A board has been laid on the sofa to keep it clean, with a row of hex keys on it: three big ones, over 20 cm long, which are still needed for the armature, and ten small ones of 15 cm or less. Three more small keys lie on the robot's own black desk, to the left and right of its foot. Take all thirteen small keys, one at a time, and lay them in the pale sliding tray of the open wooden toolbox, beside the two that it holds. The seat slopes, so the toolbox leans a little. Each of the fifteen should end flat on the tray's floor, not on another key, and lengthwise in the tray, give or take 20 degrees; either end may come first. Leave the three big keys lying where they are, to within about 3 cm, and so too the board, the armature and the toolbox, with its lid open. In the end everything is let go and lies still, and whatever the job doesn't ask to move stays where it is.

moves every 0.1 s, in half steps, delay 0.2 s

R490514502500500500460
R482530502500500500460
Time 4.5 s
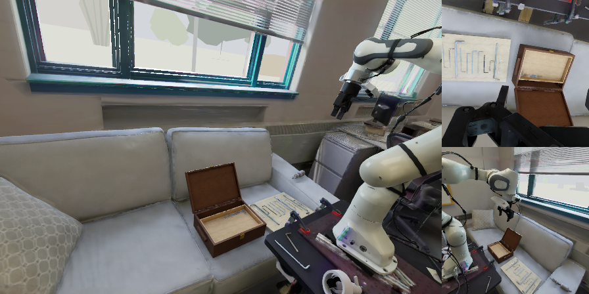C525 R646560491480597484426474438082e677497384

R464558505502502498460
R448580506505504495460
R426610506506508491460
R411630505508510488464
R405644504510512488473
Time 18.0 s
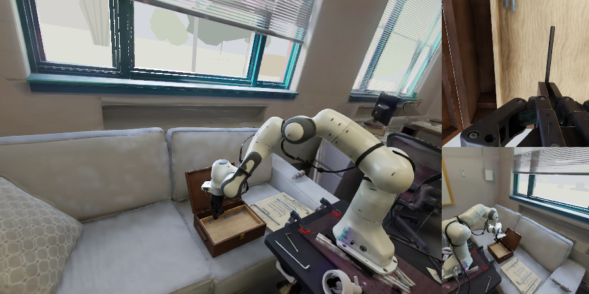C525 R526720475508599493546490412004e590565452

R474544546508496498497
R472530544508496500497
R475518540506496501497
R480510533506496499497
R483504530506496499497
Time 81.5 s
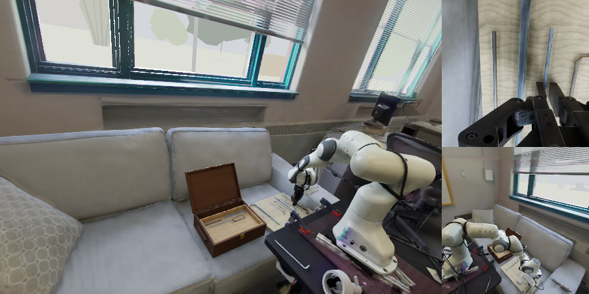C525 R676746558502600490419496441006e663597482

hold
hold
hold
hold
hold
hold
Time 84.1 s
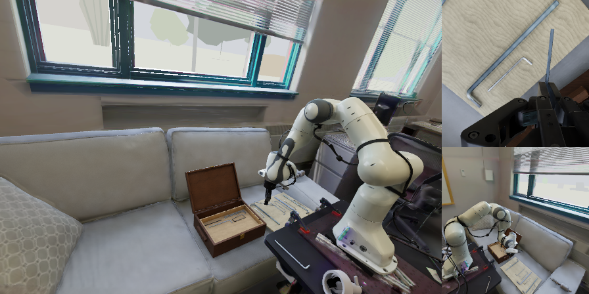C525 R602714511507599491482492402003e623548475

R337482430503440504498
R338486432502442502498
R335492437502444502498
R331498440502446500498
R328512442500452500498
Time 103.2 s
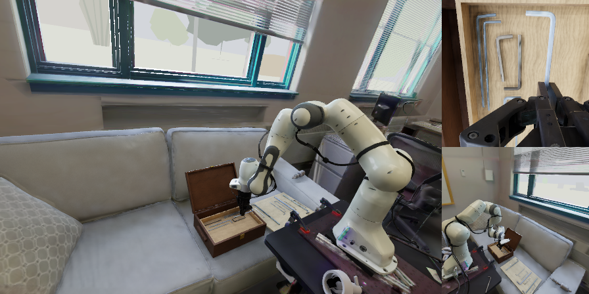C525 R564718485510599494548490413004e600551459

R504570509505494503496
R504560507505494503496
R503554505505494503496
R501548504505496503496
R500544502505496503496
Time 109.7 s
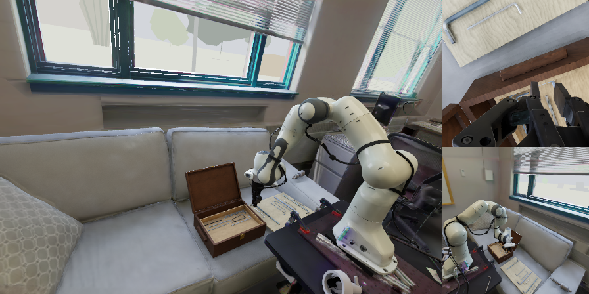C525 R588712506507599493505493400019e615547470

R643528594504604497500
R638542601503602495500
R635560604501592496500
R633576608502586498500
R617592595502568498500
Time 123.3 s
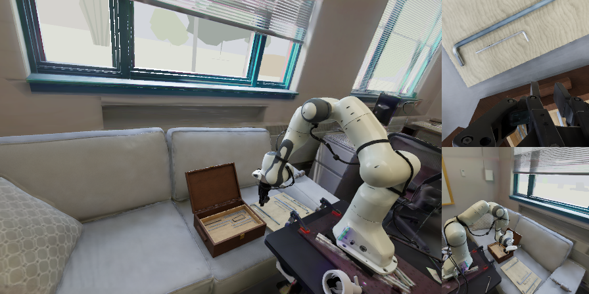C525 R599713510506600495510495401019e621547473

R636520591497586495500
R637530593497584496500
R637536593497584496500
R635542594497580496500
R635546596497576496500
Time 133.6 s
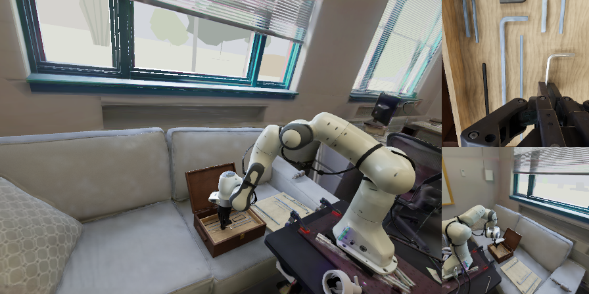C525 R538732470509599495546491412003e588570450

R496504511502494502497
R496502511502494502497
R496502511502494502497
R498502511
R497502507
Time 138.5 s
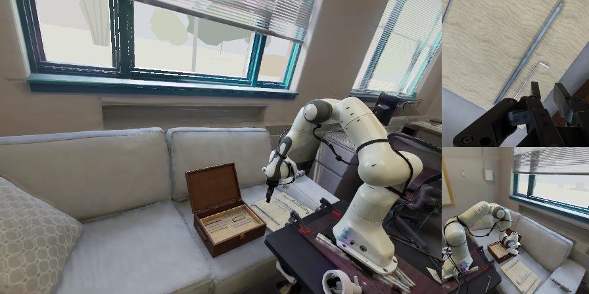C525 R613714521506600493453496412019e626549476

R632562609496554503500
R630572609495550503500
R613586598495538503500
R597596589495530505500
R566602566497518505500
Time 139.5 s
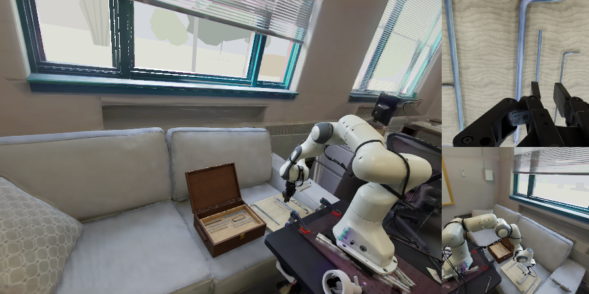C525 R655734549503600492419498442019e649576486

R498526511495502505500
R500514508495502505500
R499510506495502505500
R501508504495502505500
R500508502495502505500
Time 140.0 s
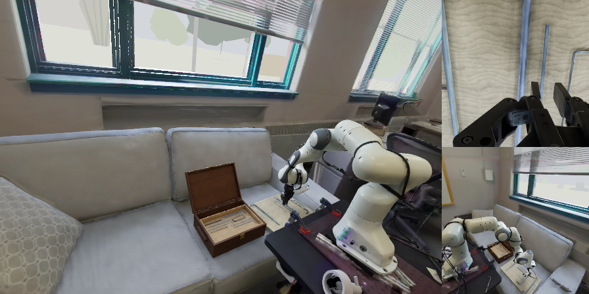C525 R654740550503600492419498441019e650583485

R500508500495502505500
R500506500
R498506500
R496504501
R496502501
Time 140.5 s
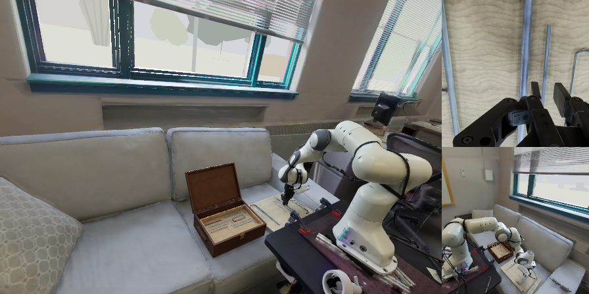C525 R655741550503599490419497442019e650584485

R496500501
hold
hold
hold
hold
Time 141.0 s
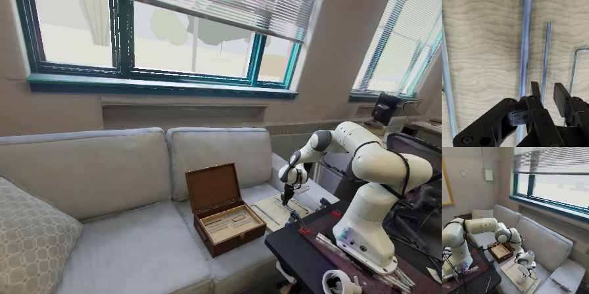C525 R654741551501599490419495442019e651585485

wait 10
R499504496500498498500
R498512492500494498500
R498516492
R498520492
R499520496
R498518500
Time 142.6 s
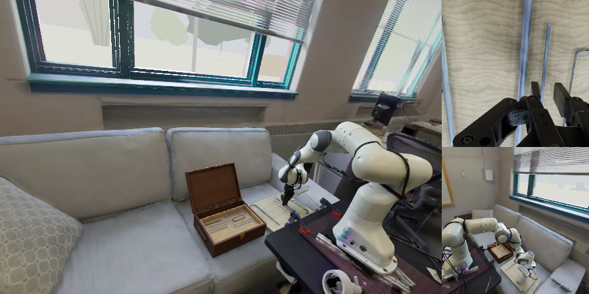C525 R654742550501599489420494441019e651586485

R497516505
R497514507
R498514509
R498514509
R498512509
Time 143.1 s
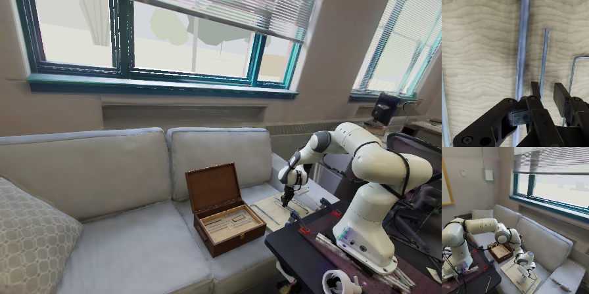C525 R654743549501599489420494441019e651587485

R497512507
R497510507
R497510507
R499508506
R501506506
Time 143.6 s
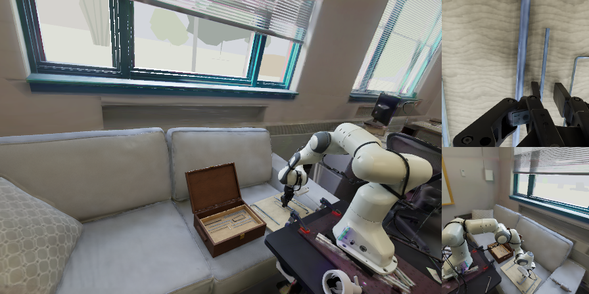C525 R654744549501599489420494441019e651587485

R503504504
R505502503
R504500501
hold
hold
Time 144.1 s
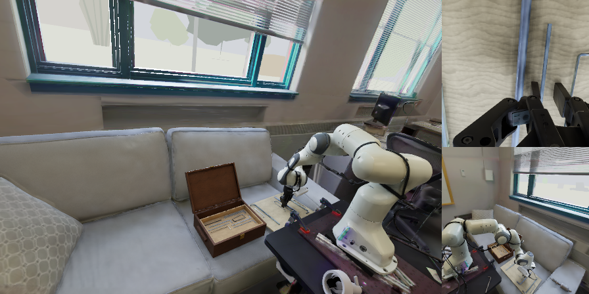C525 R654745550501599490420495440019e651589484

hold
hold
hold
R500498498500502500481
R500498500500502500481
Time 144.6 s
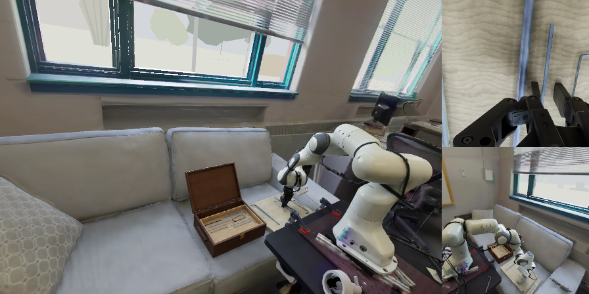C525 R654745550502599490421495439019e651589484

R500498498500502500483
R498500498500502500492
hold
hold
hold
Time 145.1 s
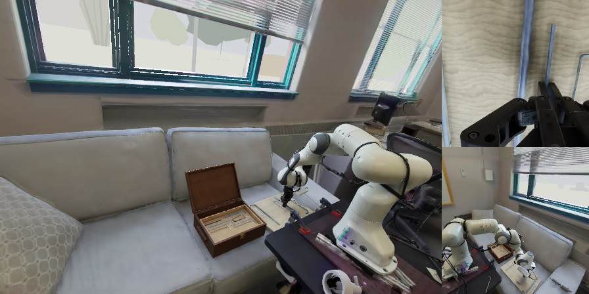C525 R654745550502599490420495440003e651589484

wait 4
R500482500
R500464502
R494428501500496500497
R487394498500492500497
R454370472498478500497
R421358442496466503497
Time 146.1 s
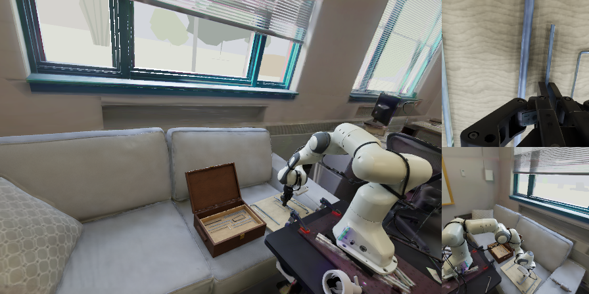C525 R654742551502600491421496439003e650586485

R388372410496450503497
R371388385495440503497
R367408371495432503497
R370424367496428503497
R374434370496422503497
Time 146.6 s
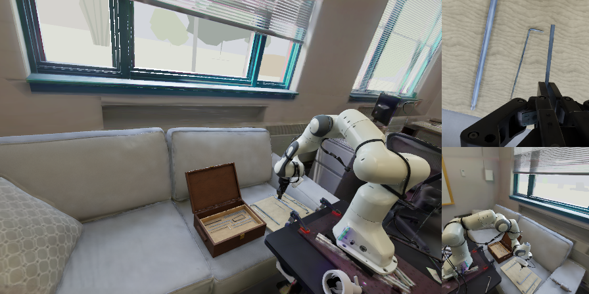C525 R636725543504600491437495422003e642565484

R379438373496420503497
R380442377498418502497
R381446381498416502497
R383450380498418502497
R383456380498418502497
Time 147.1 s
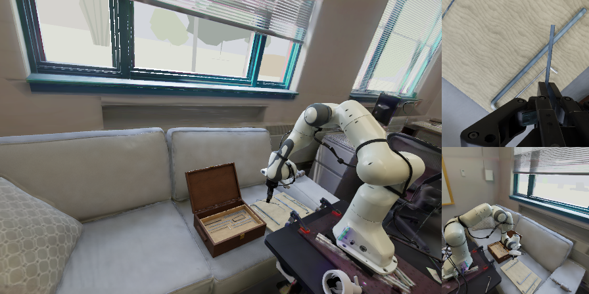C525 R609717520507599492480493402003e627553478

R385462382499422504497
R385466382499426504497
R385478384498432502497
R388490386500438502497
R406514404500450502497
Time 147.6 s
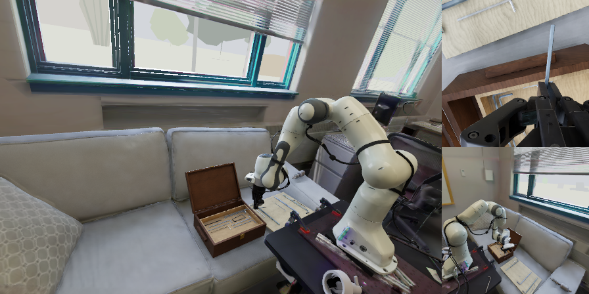C525 R583714497508599494528492404003e611548468

R423536421500462502497
R457560458500476502497
R482576489502486502497
R500576508502492502497
R505570515502494502497
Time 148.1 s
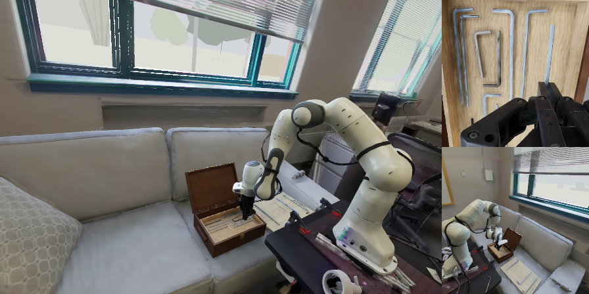C525 R567718477509599495551491414003e599550458

R503554516503494504497
R498542513503494504497
R496528513503496504497
R495520515504496501497
R493514518504496501497
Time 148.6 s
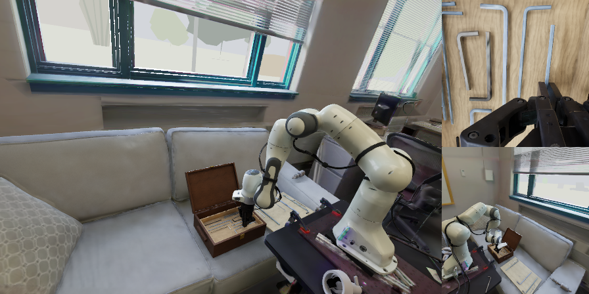C525 R569728475509599495552491415003e597560459

R493510518504496501497
R491508516
R493506516
R493504516
R495504515
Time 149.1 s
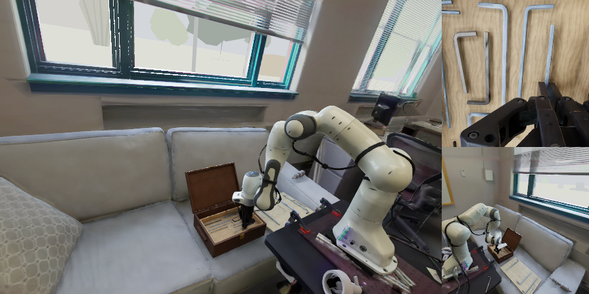C525 R569730475509599495552491415003e596562459

R495504515
R494504513
R496502509
R499502504
hold
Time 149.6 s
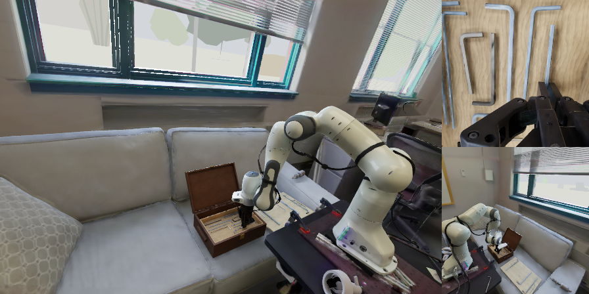C525 R569731477509600496553492415003e596562458

hold
hold
hold
hold
R500498500498500500514
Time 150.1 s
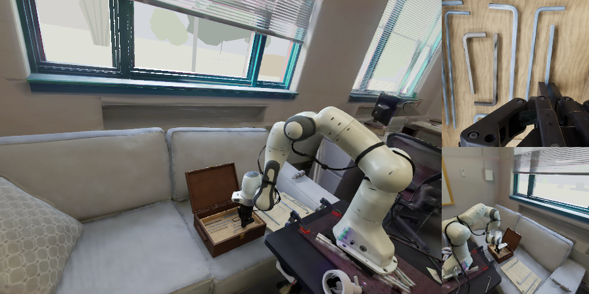C525 R568731477509600497553493416003e596563458

R500498500498500500505
hold
hold
hold
hold
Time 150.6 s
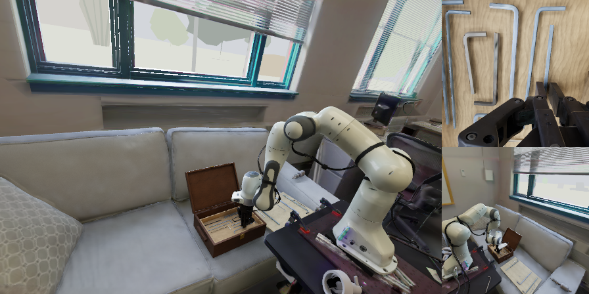C525 R568731477508600497554493416008e596563458

hold
hold
R499498496
hold
hold
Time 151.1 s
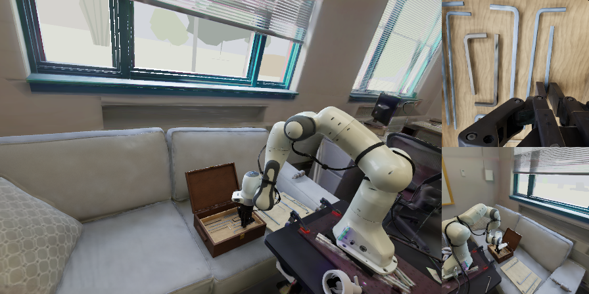C525 R569731478508600496554493416008e596563459

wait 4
R500478500
R498458502
R505422505
R516388507500502498500
R559362521500508498500
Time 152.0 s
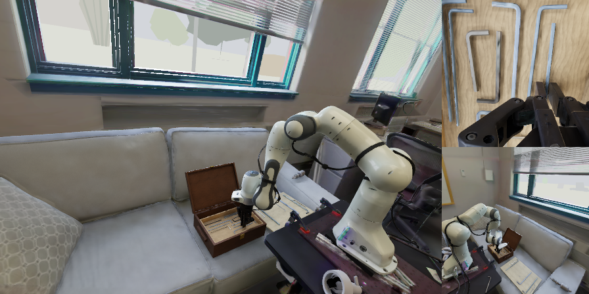C525 R567729478508600496554493416008e597560459

R600346533500512498500
R641348543500518500519
R665354549500520500519
R675364549500524500517
R674374547502524502508
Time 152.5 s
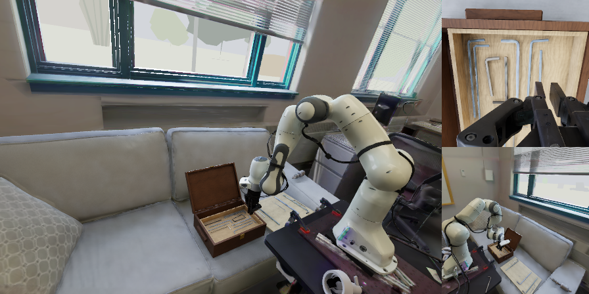C525 R578709486507600496548493412014e606542461

R671380548502526502500
R669386548505528503500
R665388549505528503500
R665390549503530504500
R662390545502530502500
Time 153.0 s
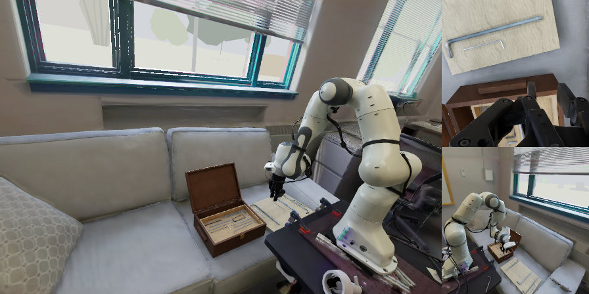C525 R610690499506600496531495405027e630523463

R662390545502532502500
R662392537503532504500
R661394531503534504500
R664398513505532503500
R665402498504532501500
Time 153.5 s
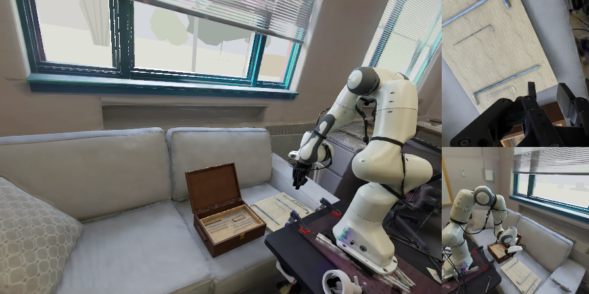C525 R643673510504600496510496401027e653510457

R656418453504530501500
R646432416502530502500
R625452371502528502500
R612464343502526502500
R601474329504524501500
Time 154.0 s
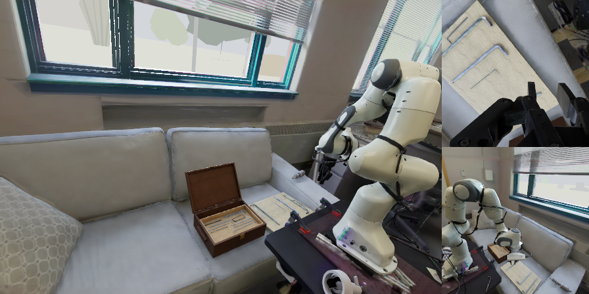C525 R675659507501600497489497401027e665501443

R598478328508522498500
R589486340509518496500
R579492354509514496500
R558502381507508496500
R544512404507504496500
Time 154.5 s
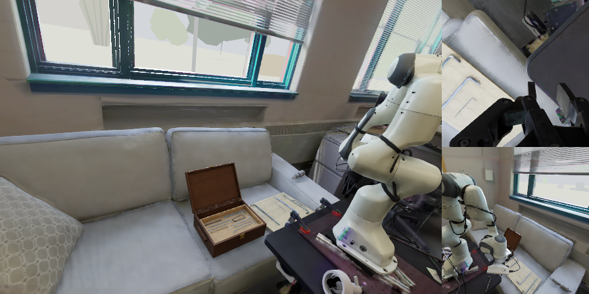C525 R695658477499600496475496403027e668496429

R528518433507502495500
R518524456505500495500
R512524477503500495500
R509524492
R510518500
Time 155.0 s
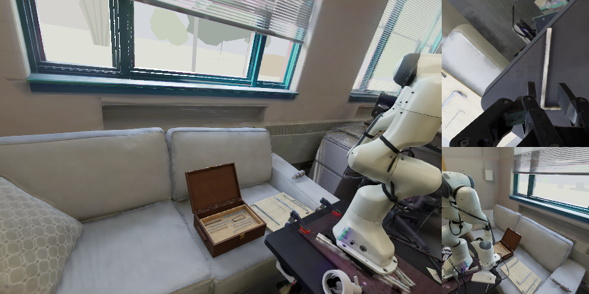C525 R701660460498600498473498404027e670495425

R511512502
R513506506
R514502507503500495500
R514500507503500495500
R514500509503500495500
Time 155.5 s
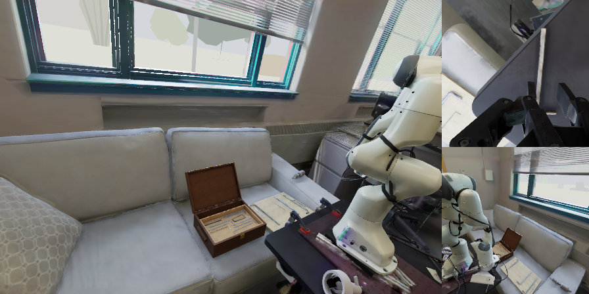C525 R700663458498600498473497404027e673496429

R511502506
R507502505
R504502501
hold
hold
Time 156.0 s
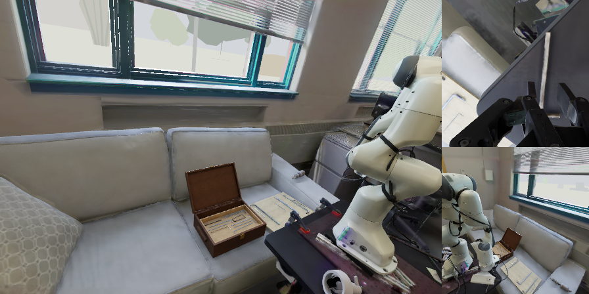C525 R701663459500600499473499404027e673497429

hold
hold
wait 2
R494504501
R492510500502498500500
R492512500
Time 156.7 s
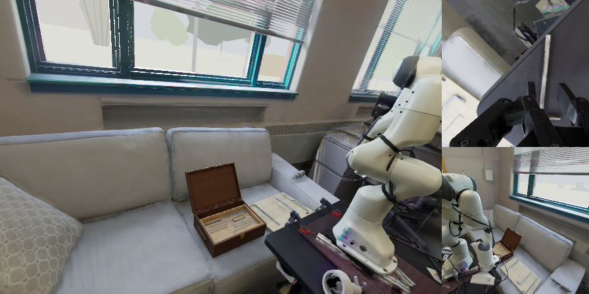C525 R702663459500600499473499404027e674497430

R491516498
R496518493
R499516494
R499514494
R500512498
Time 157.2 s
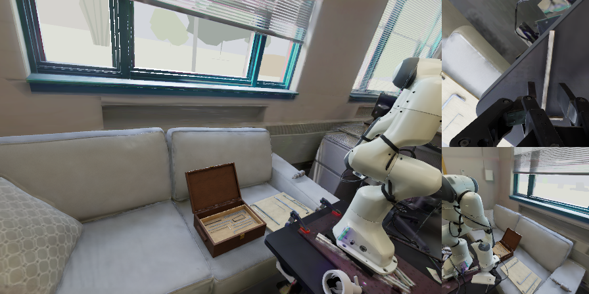C525 R701665460501600500474500403027e676498432

R500512500
R502512502
R502512502
R502512500
R500500500
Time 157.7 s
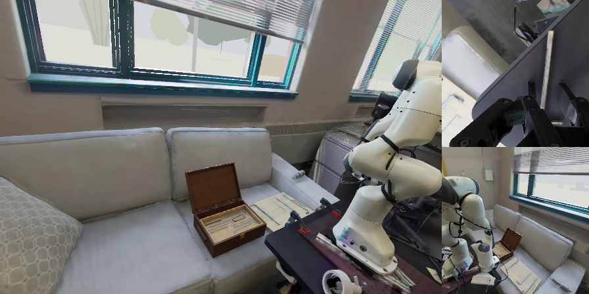C525 R701667459501600500474500403027e678500434

R500500500500500500500
R500498500
R500496498
R498494498
R498494498
R498494498500500500473
R498494498500500500473
R498494498500500500476
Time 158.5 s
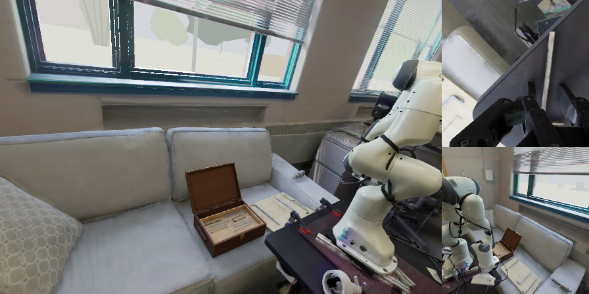C525 R701667459501600500474500403026e678500434

R497496495500500500484
R497496495498500500493
R497496495
R497496496
R495496497
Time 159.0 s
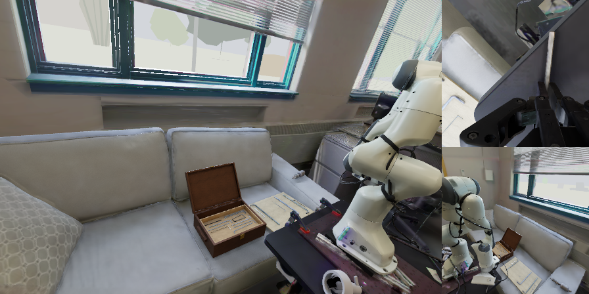C525 R701667460502600500475500403005e678500434

R498496498
R498496500
hold
hold
hold
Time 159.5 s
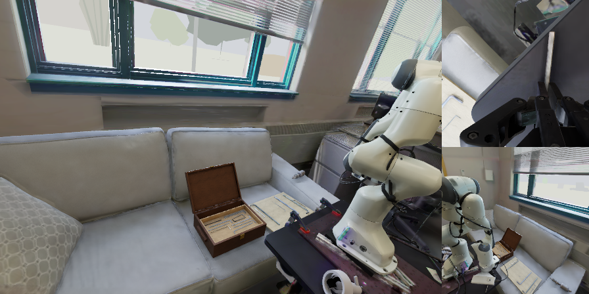C525 R701667459501600499475500403005e677499434

hold
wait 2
R500482500
R500462500
R493442528
R485426558
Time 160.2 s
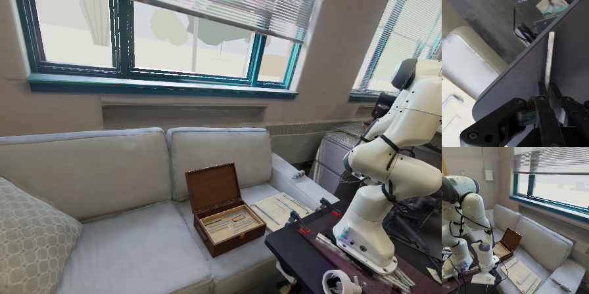C525 R701666459501600499474499403005e675498432

R455434605504498499496
R435446637504496497496
R417470659502490498496
R407490667498488498496
R403506668496486499496
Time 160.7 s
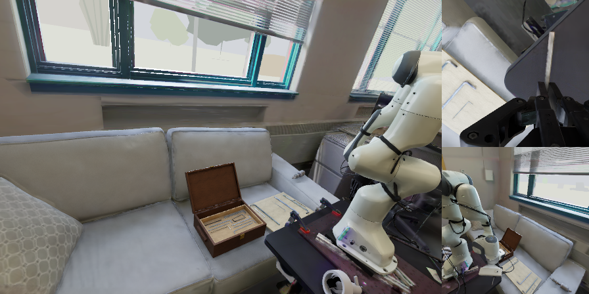C525 R694655473501600500477500403005e666494424

R403520670495484497496
R391538652493484497496
R378554636493482497496
R355572592493482497496
R339584554493480497496e476556615
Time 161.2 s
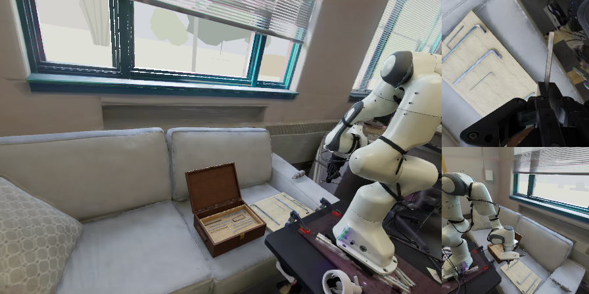C525 R674652502502600501489501401005e661496432

R332592515493478497496e463556603
R327594491496478499496
R328594477498478498496
R328594467500478500496
R329594458500478500496
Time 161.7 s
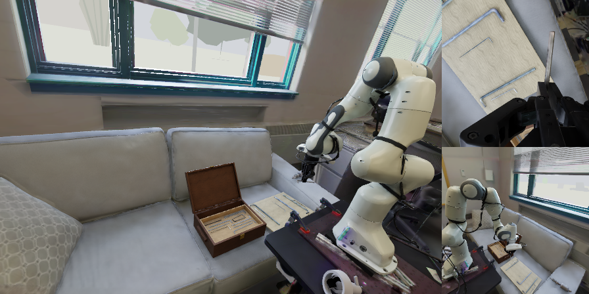C525 R643662506504600497504497400005e653502446

R332594454500476500496
R335596449500476500496
R335596449500476500496
R333598447500478500496
R333600447500478500496
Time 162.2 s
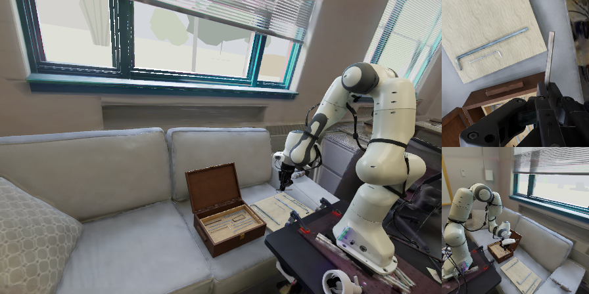C525 R611674495506600496520495402005e637510453

R331600448500478500496
R331602448500478500496
R332606445500480500496
R332608444500482500496
R333614439498484498496
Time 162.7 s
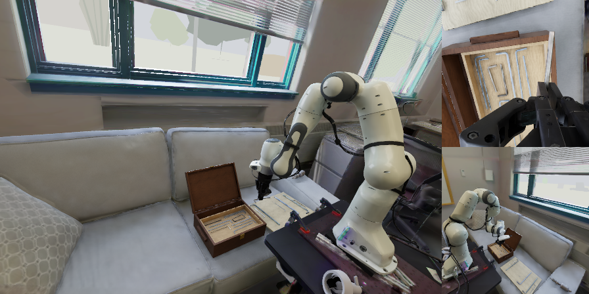C525 R580685483507600496535494407005e617521453

R333618437498484498496
R337626438498486498496
R339636440498488498496
R363644448498494498496
R385648455
